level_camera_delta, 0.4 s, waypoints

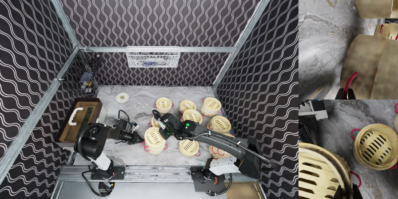R 79 733 333, -38 83 40, 72 0 70, 14. L -47 867 310, 88 48 -6, 48 -88 -1, 7. Camera 895, 0 79 62, 100 0 0

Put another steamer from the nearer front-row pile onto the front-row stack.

R504513498498501494486 L500500500500500500498
